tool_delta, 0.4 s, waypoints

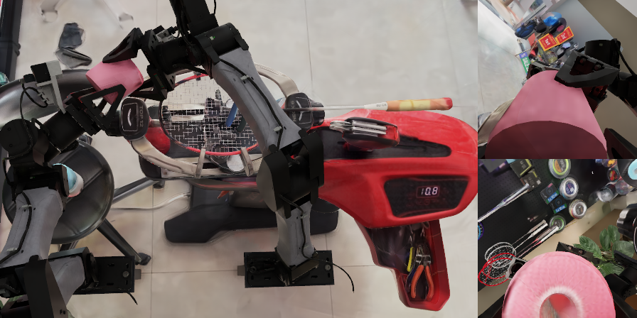R -139 749 362, -90 37 -21, 43 79 -44, 78. L -154 751 333, 71 -3 71, 38 -83 -41, 92. Camera 1932, 11 96 26, 99 -11 0

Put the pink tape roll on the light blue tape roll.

R500501500500500500485 L510495504502500501501
